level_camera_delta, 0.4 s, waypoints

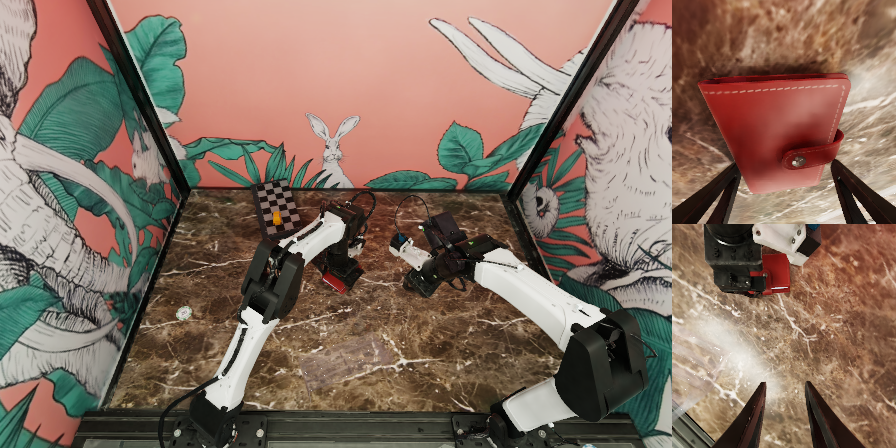R 199 740 430, -29 92 27, 68 0 74, 40. L 16 861 504, 0 99 -10, 78 -6 -62, 89. Camera 878, 1 77 64, 100 -2 0

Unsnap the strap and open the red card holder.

R500500500500500500499 L493450496504495496492
